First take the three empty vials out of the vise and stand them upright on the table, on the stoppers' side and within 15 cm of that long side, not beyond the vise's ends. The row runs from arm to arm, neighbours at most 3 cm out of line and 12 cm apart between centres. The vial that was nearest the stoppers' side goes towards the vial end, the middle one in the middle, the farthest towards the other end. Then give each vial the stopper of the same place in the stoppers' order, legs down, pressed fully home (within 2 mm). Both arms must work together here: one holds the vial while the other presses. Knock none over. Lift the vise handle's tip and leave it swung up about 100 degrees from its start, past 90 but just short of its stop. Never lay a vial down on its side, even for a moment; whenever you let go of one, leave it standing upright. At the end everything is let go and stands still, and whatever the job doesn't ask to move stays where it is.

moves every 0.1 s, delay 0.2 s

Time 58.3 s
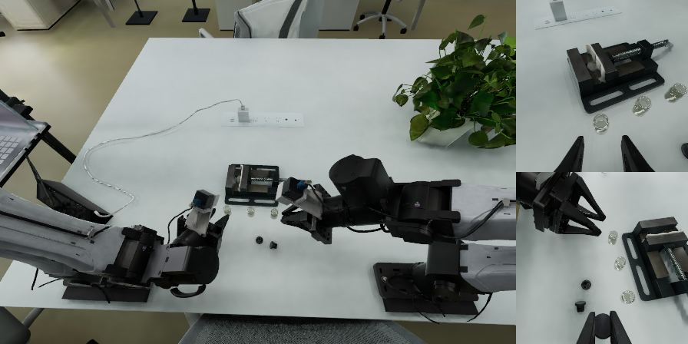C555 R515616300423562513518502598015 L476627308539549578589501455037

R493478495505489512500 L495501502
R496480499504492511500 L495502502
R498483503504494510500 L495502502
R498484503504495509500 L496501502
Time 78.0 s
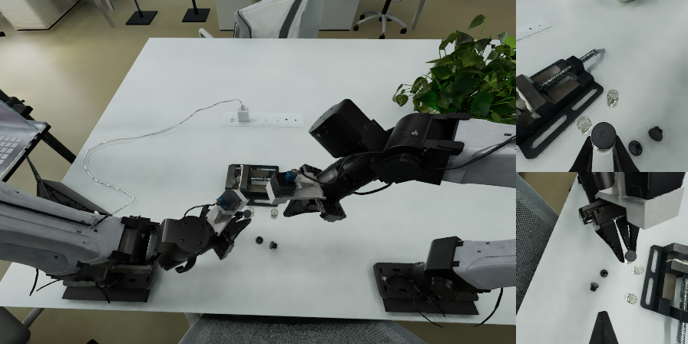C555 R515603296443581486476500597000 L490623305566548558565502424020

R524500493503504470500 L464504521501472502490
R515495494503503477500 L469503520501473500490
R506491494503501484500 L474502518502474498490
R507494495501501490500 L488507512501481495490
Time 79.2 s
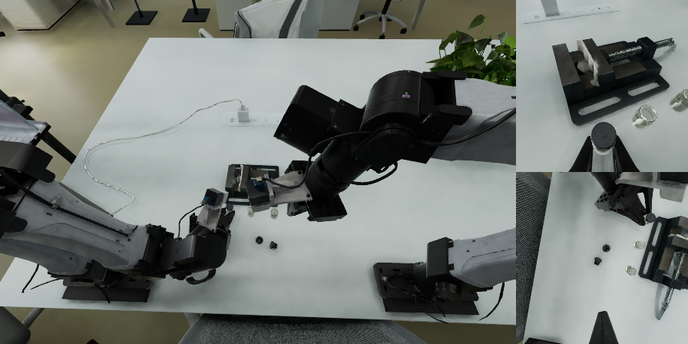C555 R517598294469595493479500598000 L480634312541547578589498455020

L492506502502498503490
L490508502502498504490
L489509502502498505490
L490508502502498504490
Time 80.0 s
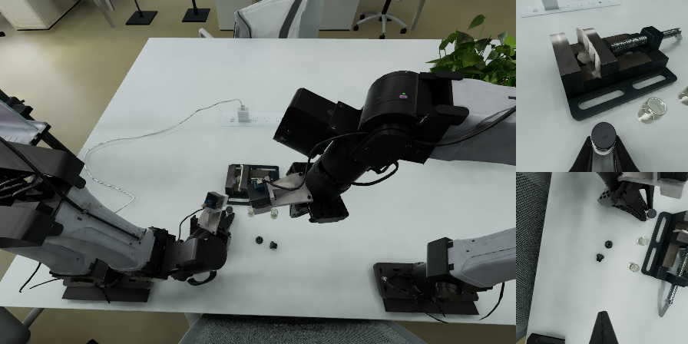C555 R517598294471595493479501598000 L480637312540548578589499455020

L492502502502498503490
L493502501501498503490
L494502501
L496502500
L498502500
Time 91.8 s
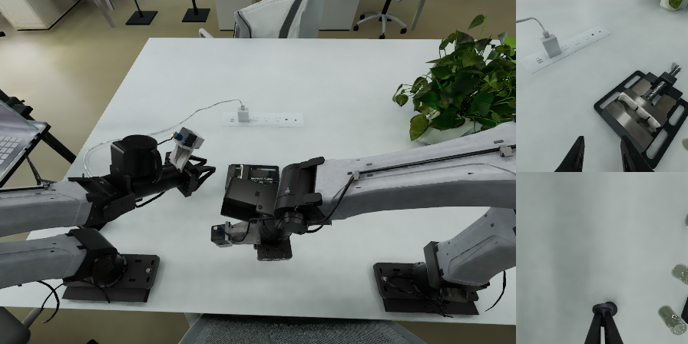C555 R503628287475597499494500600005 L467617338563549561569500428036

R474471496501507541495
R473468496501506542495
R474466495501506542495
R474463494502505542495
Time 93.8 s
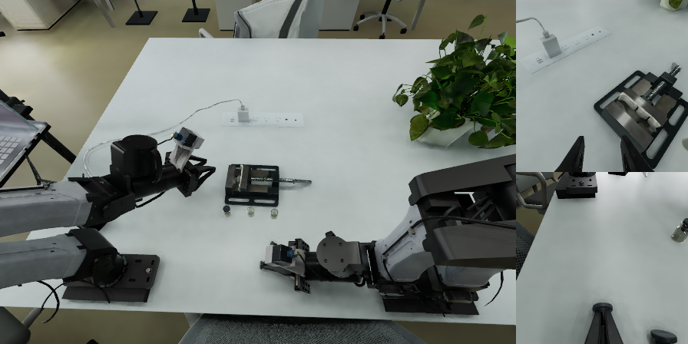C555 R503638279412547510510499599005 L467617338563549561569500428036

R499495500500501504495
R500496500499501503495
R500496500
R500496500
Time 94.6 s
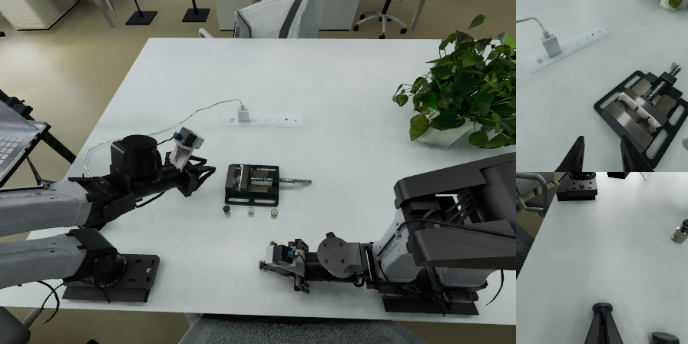C555 R503638279412546510511499599005 L467617338563549561569500428036

R500496500
R499496500
R499496500
R498496500
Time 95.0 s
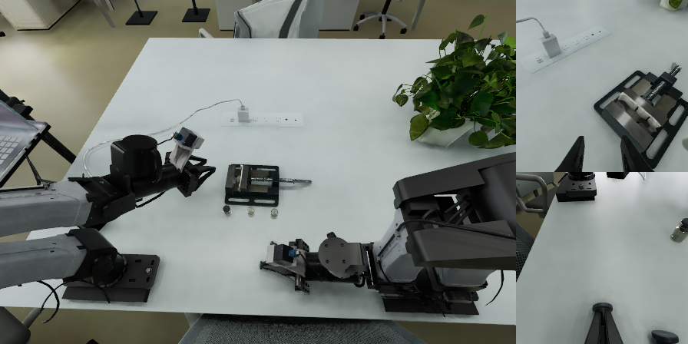C555 R503638279411545510511500599005 L467617338563549561569500428036

R498496500
R498496500
R498496500
R498496500
R498496500
R498496500
R498496500
R498497500
R499497500
R498497500
R499497500
R499497500
R499498500
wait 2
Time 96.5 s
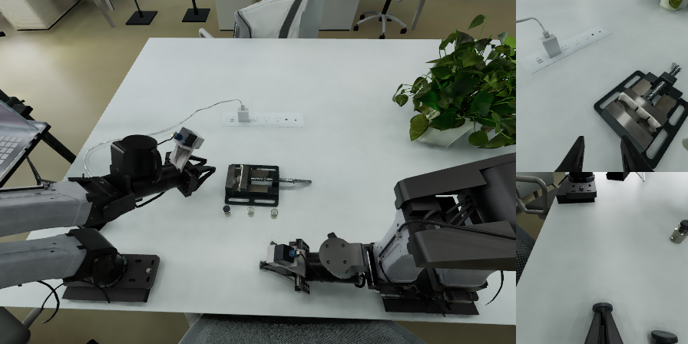C555 R503638279411544510511500599005 L467617338563549561569500428036

hold
hold
hold
R500501500500500499524
R500501500500500499524
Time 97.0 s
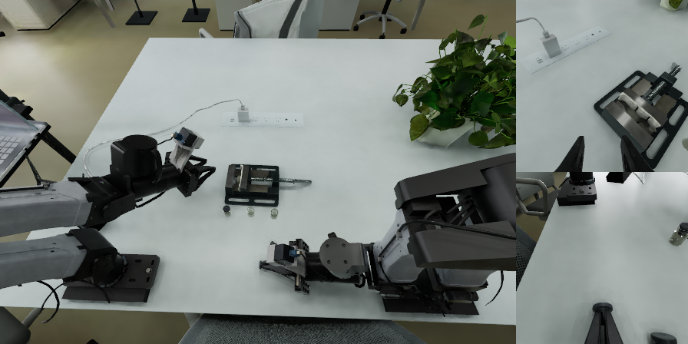C555 R503637279411544510511500599005 L467617338563549561569500428036

R500501500501500499518
hold
hold
hold
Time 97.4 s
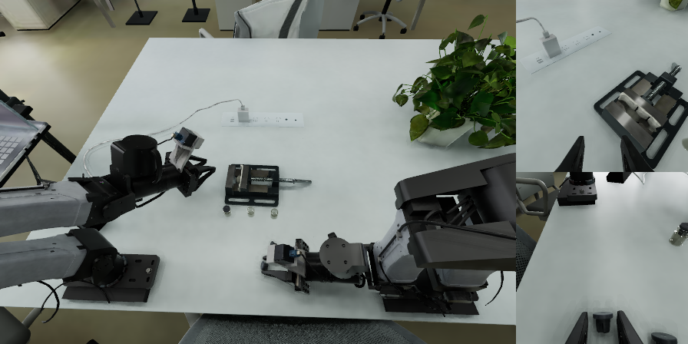C555 R503637279411544510511500599028 L467617338563549561569500428036

R502499501500500498500
R503497500500500497500
R505490500500500495500
R508488500499500492500
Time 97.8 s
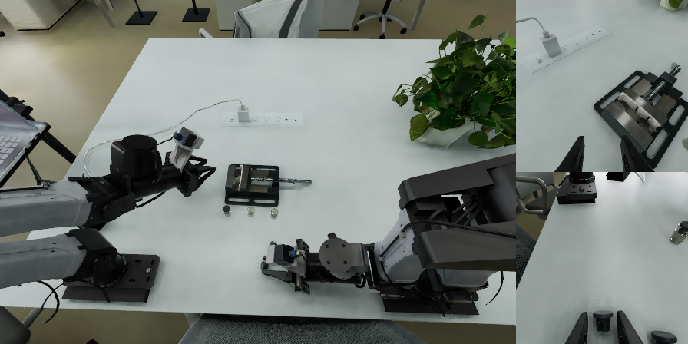C555 R503636279411544510511500599028 L467617338563549561569500428036

R514497499498500483500
R520511498497500474500
R521522498496500466500
R523527498496500461500
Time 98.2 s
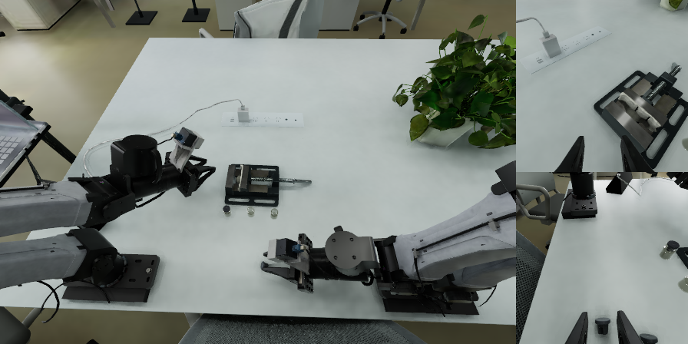C555 R503626279412546510511499599028 L467617338563549561569500428036

R521525498495500460500
R521520498495500462500
R520517498495500464500
R520515498495500466500
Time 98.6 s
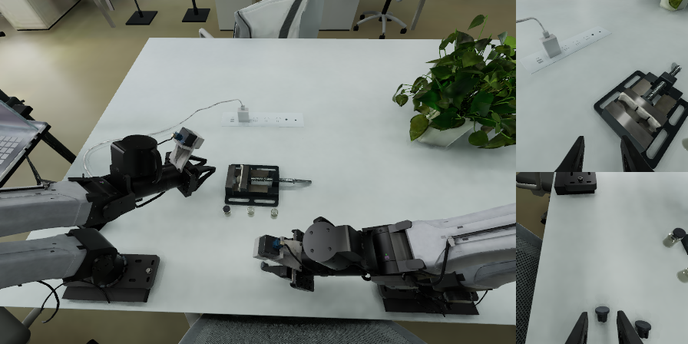C555 R503627279426567509511499599028 L467617338563549561569500428036

R520515498495500466500
R520513498495500466500
R519510498494500466500
R518508498494500467500
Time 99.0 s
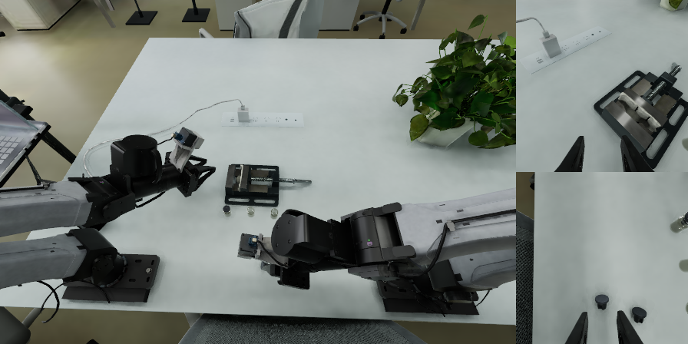C555 R504626279450586507511498599028 L467617338563549561569500428036

R519507498494500467500
R521507498494501466500
R520507498494501468500
R518508498495501469500
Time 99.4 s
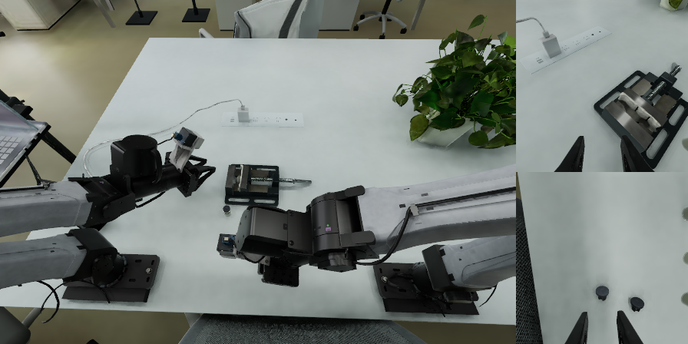C555 R503624279473596504510498599028 L467617338563549561569500428036

R516511499495501477500
R512512499496501485500
R511512500497501490500
R506511500497501494500
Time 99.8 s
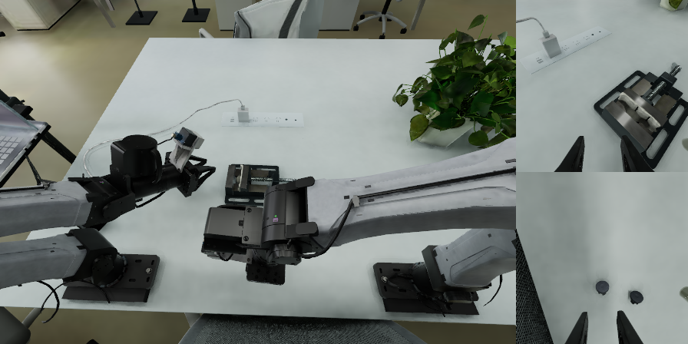C555 R502625279491600502510499600028 L467617338563549561569500428036

R501511501498501496500
R498511501498501497500
R496511501498501497500
R497510501498501497500
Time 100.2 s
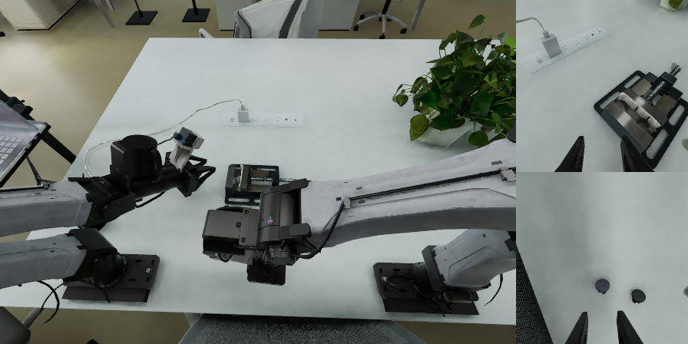C555 R502626279493600502510499600028 L467617338563549561569500428036

R498508501498501498500
R501506501498501497500
R502506501498501497500
R503506501498501497500
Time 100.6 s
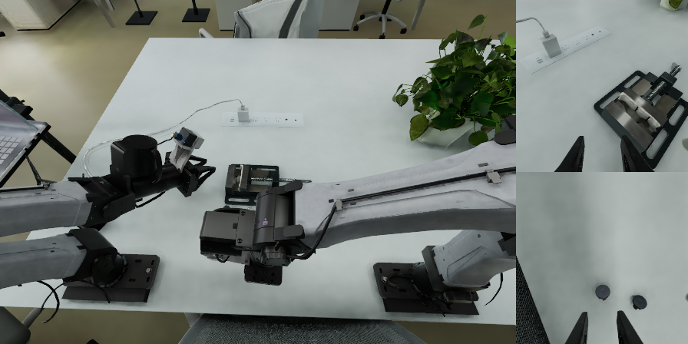C555 R501627279492600502510499600028 L467617338563549561569500428036

R503506501498501497500
R503505500498501497500
R502504500498501497500
R501501499
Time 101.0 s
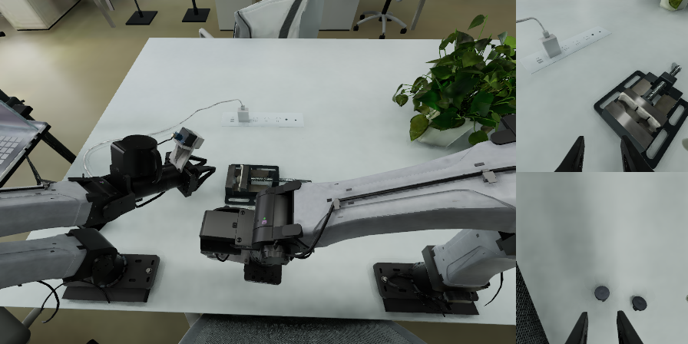C555 R501628279493600502510499599028 L467617338563549561569500428036

hold
R502500499
R502500500
hold
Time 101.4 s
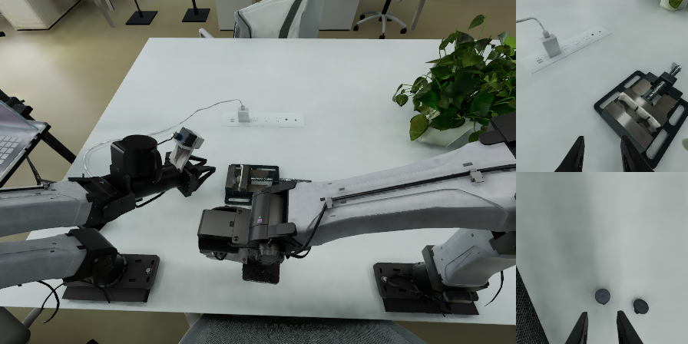C555 R501629279494600500511500599028 L467617338563549561569500428036

hold
hold
hold
hold
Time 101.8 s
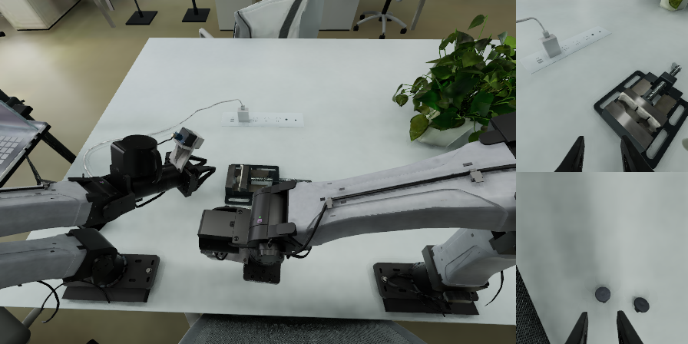C555 R501629279495600500511500599028 L467617338563549561569500428036

R498506500500497502500
R495511500500494503500
R496517500500494502500
R499521500500494501500
R501521499500496500500
R502518499500497500500
R502515499
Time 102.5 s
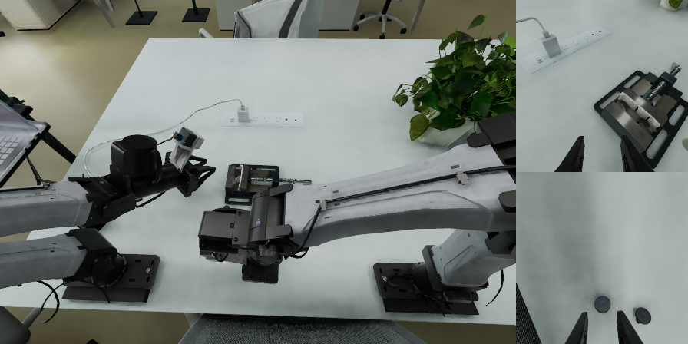C555 R500633279493600500508501600028 L467617338563549561569500428036

R503515499
R504513499
R506513499500497498500
R507513499500497497500
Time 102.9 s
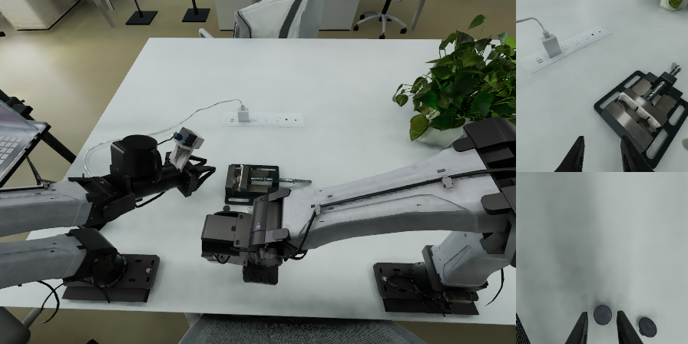C555 R500635279493600500508501600028 L467617338563549561569500428036

R508512499500498497500
R508511499500498498500
R507508499
R505507499
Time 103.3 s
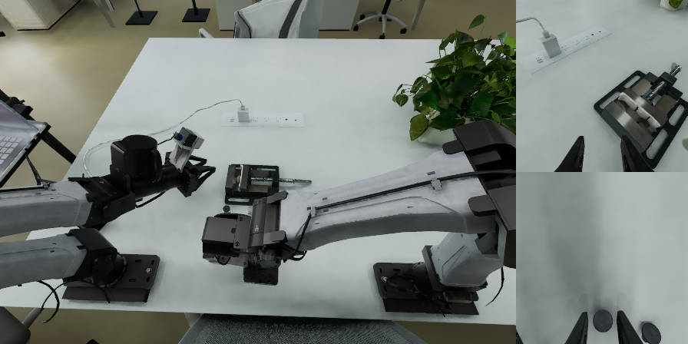C555 R501637279494600500507501600028 L467617338563549561569500428036

R504505499
R504505499
R504505499
R503503499
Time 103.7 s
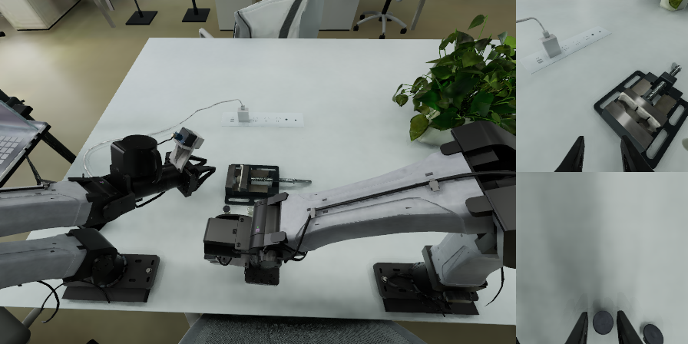C555 R501638279494600500507501600028 L467617338563549561569500428036

hold
hold
hold
hold
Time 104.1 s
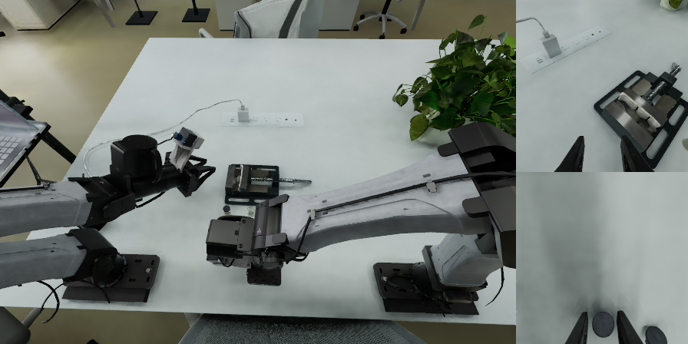C555 R502639279495600500506501600028 L467617338563549561569500428036

hold
R500500500500500500481
R500500500500500500481
R500500500500500500489
R500500500500500500492
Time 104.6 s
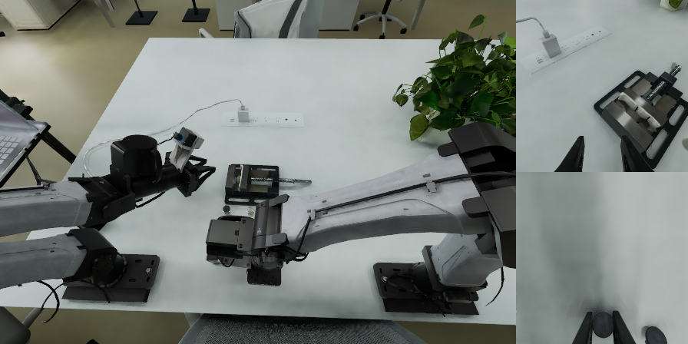C555 R502639279495600500506501600017 L467617338563549561569500428036

R500500500500500500492
R500500500500500500492
R504491499500500498490
R507482499500500497490
R505468501500499500490
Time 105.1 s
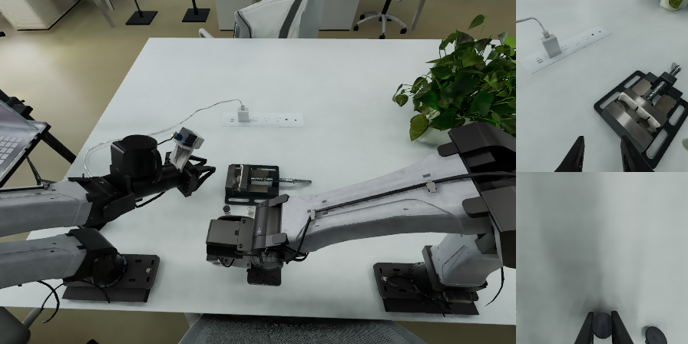C555 R502639279495600500506501600017 L467617338563549561569500428036

R501455504500499505490
R492449509501497516490
R486451513502496523490
R489460517502496527490
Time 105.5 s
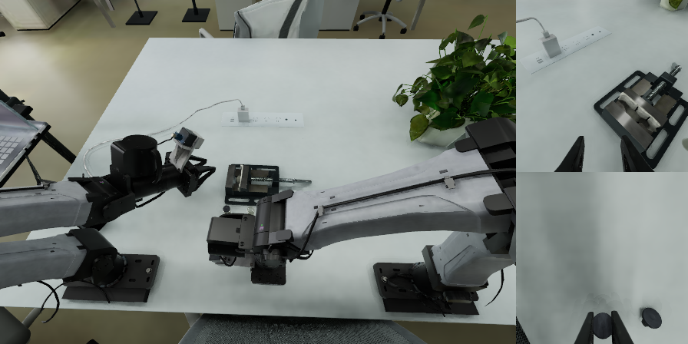C555 R504632279494600500504501600017 L467617338563549561569500428036

R493470517501495528490
R496474518501494529490 L501500497501494500500
R495472519501493532490 L502500494501488500500
R495469519501491534490 L507500485501480500500
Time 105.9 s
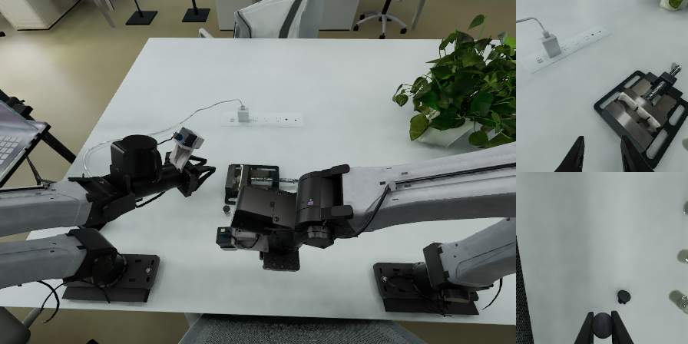C555 R506624285472596500501501600017 L467617338562549562570501429036

R496468519501491535490 L507499482502473499500
R495469516501490533490 L507501479502471499500
R494470513501490531490 L503504481502469500500
R491473508502491526490 L500502488502471500500
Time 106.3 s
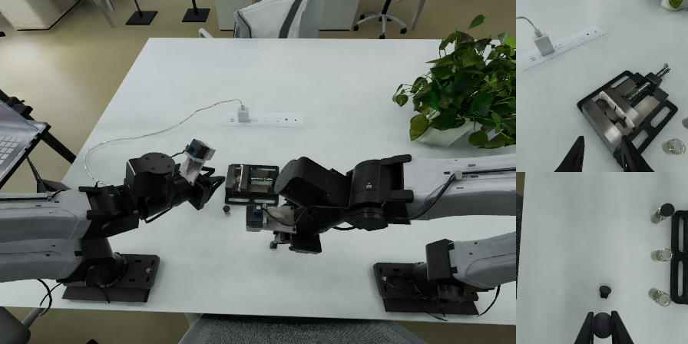C555 R511620292448585498498501600017 L476617327556549567576503435036

R492473507502491525490 L503496489504474499500
R495473508501491524490 L506495485504477498500
R497474510501492524490 L507498482504480500500
R498474508501493523490 L509503482503484499500
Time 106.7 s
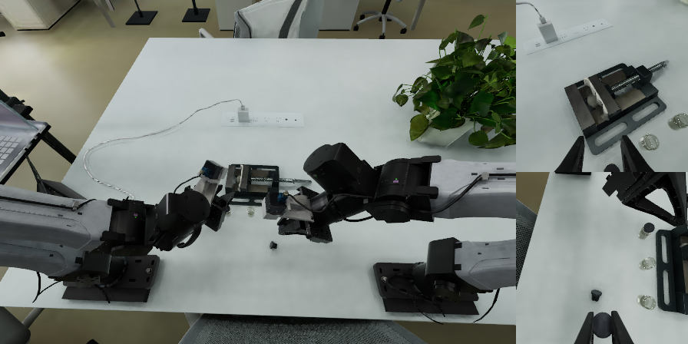C555 R513617295433574494492501600017 L481619318543549576586505448036

R497475505502493521490 L507506488502487498500
R497475505502493520490 L505507492502490497500
R496476505502494518490 L505505494501492497500
R496479503502495514490 L504501497502494497500
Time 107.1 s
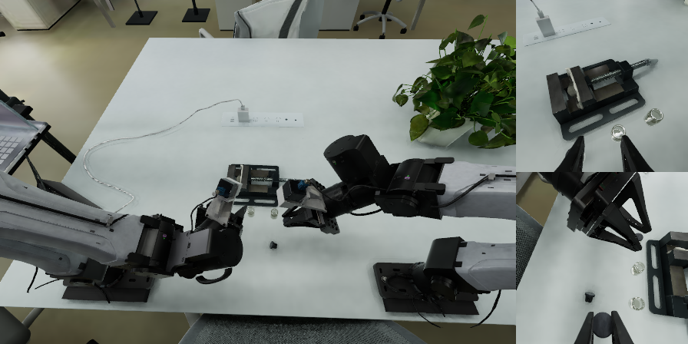C555 R515614298422562491490502599017 L488622310538549579589504455036

R497484502502496511490 L504502498502496498500
R499486503502498509490 L502504499502498500500
R501490505502499508490 L502505499
R501490505502500507490 L504504499502499499500
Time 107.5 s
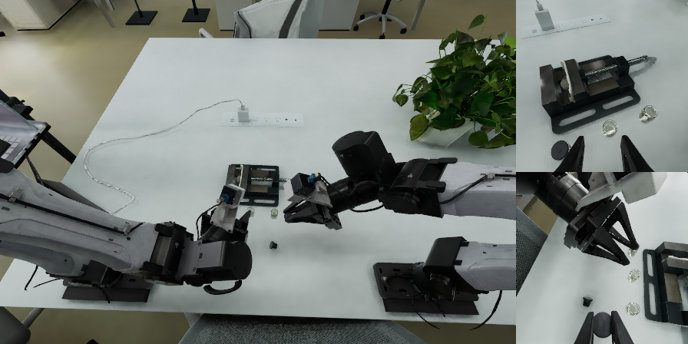C555 R516613299418557489488502599017 L489625309537549579590502457036

R500490506502500506490 L504503499501499499500
R500490506502500506490 L504503499501500499500
R501490506502500506490 L504504499
R500491504502500506490 L503504499
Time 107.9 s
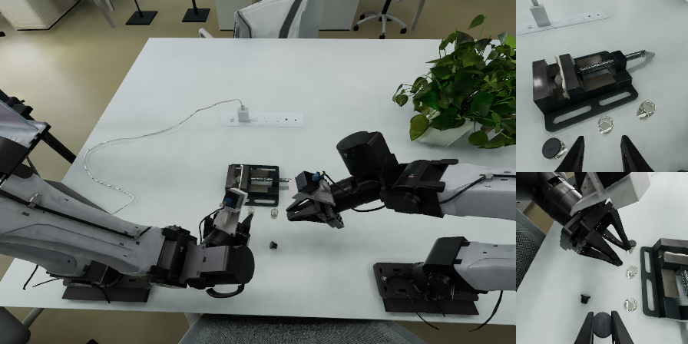C555 R517614301417556490489502599017 L491626308538548579590501456036

R498490502502499505490 L501503500
R497489501502499505490
R496488502503499505490
R496488502503499505490
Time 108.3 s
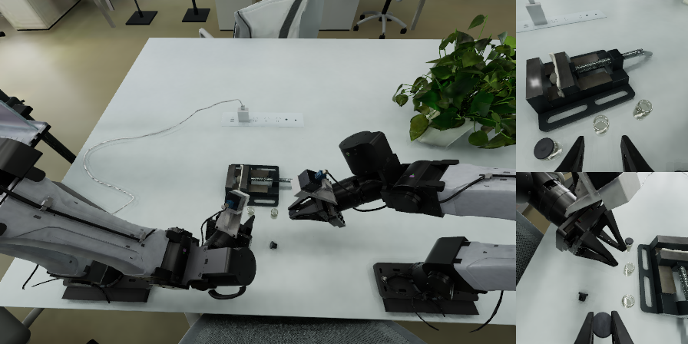C555 R518614301417555490490503599017 L492627307539548579590500456036

R496488502503499505490 L498500501
R497489502502499505490 L498500501
R498493501501499503490
R499496501
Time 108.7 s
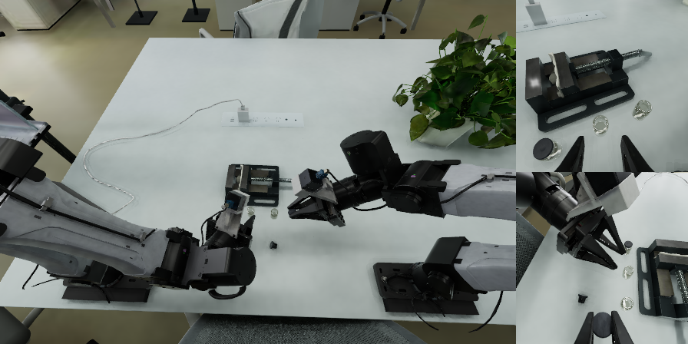C555 R517612302416553491490501599017 L492627307539548579590500456036

R499498500 L498500501
hold
hold
hold
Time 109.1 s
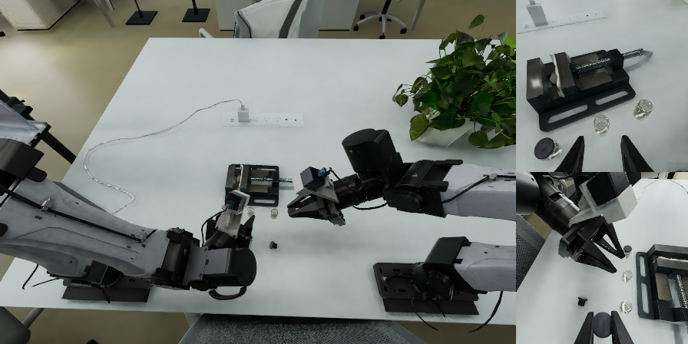C555 R517612302415552490489501599017 L491627307538548579590502456036

hold
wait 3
L505503503500501499500
L510507506500502497500
L511511508500502497500
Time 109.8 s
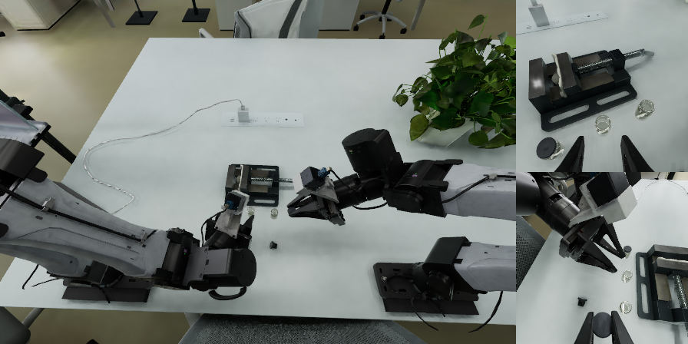C555 R517611302415551490489500599017 L491628308537548580590502456036

L510513509499502497500
L507510506499502498500
L504511504499502499500
L502511503498503500500
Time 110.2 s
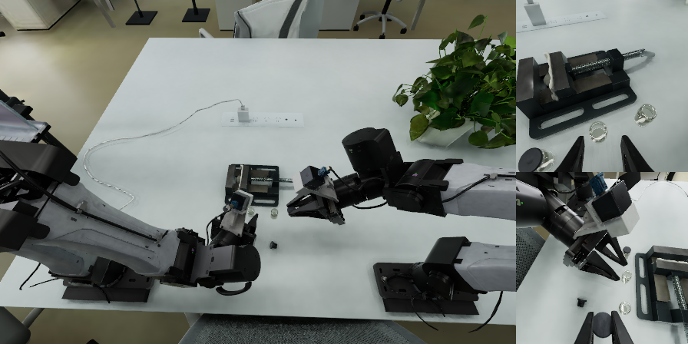C555 R517611302415551490489500599017 L494631310538546580590501457036

L500512504498502501500
L499512504498502501500
L498512503498502502500
L497513503498502502500
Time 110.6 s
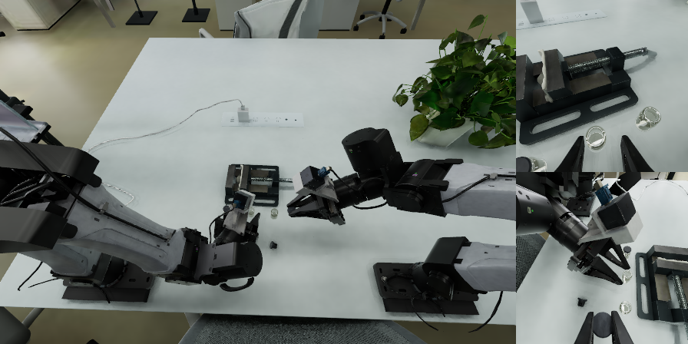C555 R517611302415552490489501599017 L495633311538546581590500457036

L497513503499502502500
L497511502499502502500
L497508501498503502500
L497505501498502501500
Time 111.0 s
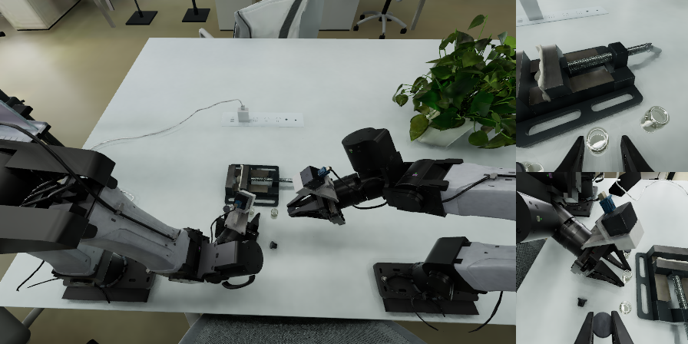C555 R517611302415552490489501599017 L495636312537546581590502457036

L497504501498502501500
L498504500498502501500
L498504500498502501500
L498503500
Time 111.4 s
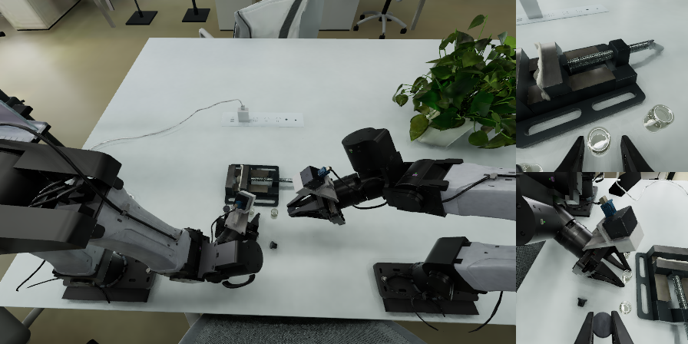C555 R517611302415552490489501599017 L494636312537546580590502457036

hold
hold
hold
hold
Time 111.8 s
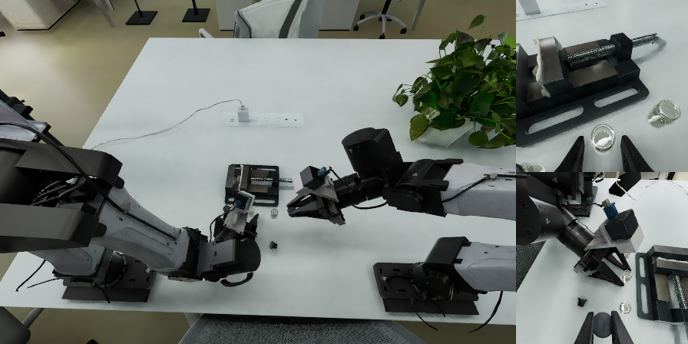C555 R517611302415552490489501599017 L494637312538548579590502456036

hold
hold
L500498500501500499472
L500498500501500499472
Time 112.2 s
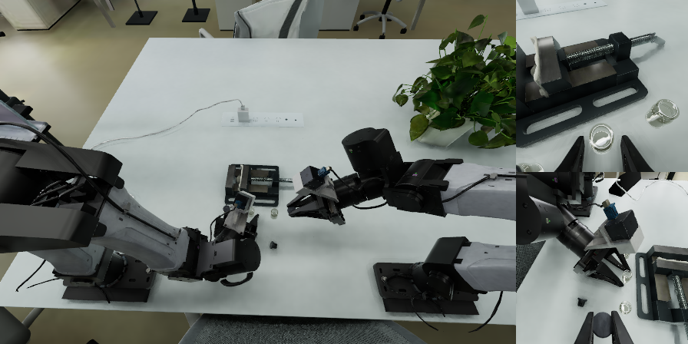C555 R517611302415552490489501599017 L494637312538548579590502456036

L500498500500500500486
L501499500500500500489
L501499500500500500489
L500500500500500500489
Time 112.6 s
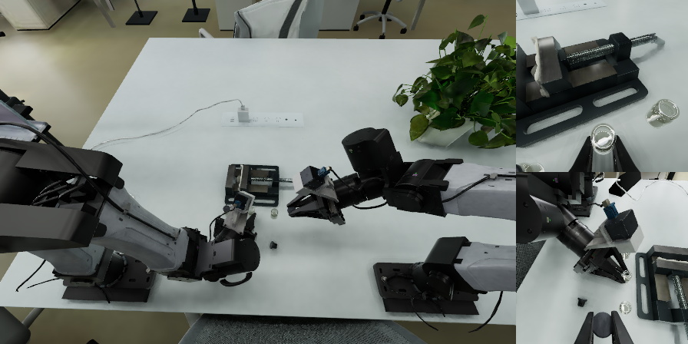C555 R517611302415552490489501599017 L494637312538548579590502455020

L498492500500500502490
L495485500500500504490
L497475499500502504490
L500470499500505504490
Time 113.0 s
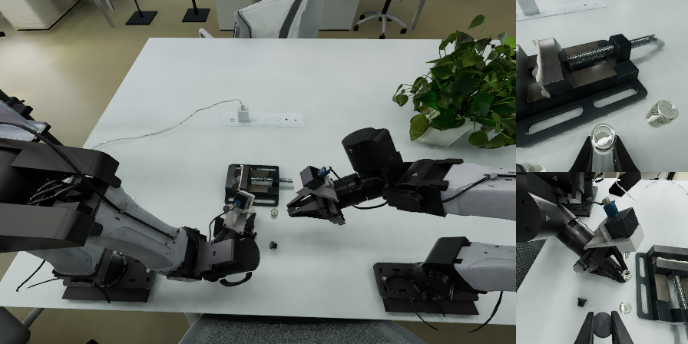C555 R517611302415552490489501599017 L493635312538548579590502455020

L510474496500513501490
L519479495500519499490
L520489493500525499490
L519494491500529499490
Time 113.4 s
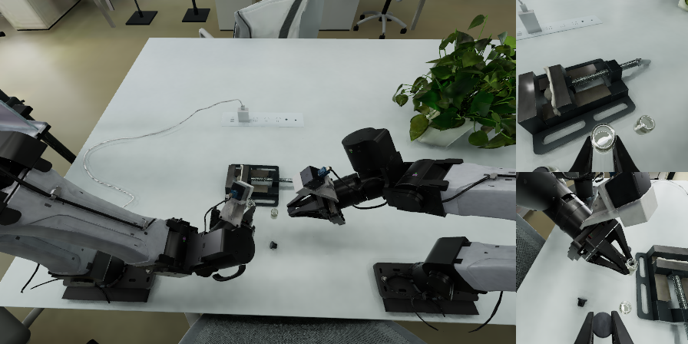C555 R517611302415552490489501599017 L495624312545547576586500449020

L518495489501531499490
L519493487501532497490
L519493486501533497490
L518494485501533497490
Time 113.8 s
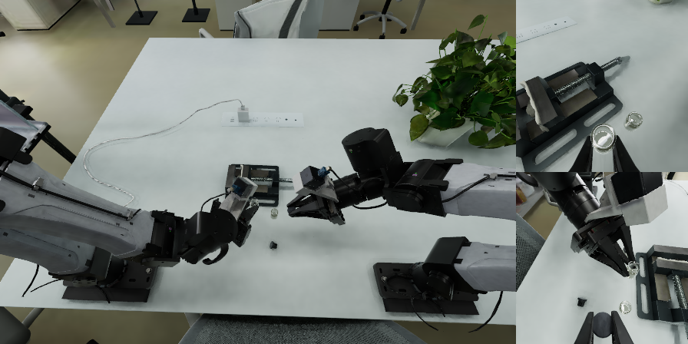C555 R517611302415552490489501599017 L497625312561549563571502430020

R497497504501499504490 L517494484500533497490
R493495507501498509490 L516493483500533497490
R489492513502496515490 L514493482500533497490
R486488516502494521490 L513494482500533497490
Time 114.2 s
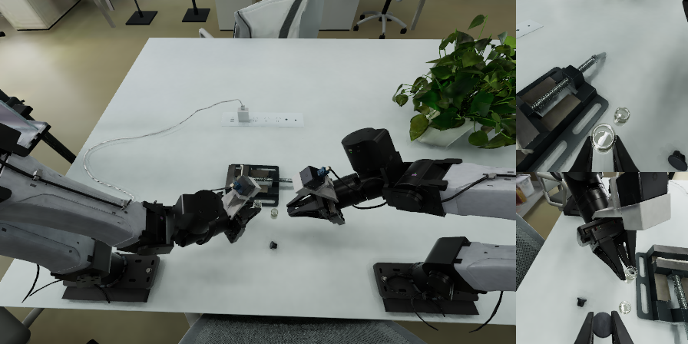C555 R516612303414551491489500599017 L498626312574551544551501414020

R483489516502494523490 L511495482500532497490
R481490514501494523490 L511495482500530497490
R486489507501495518490 L510495483500524497490
R487491503500497512490 L511494490500517497490
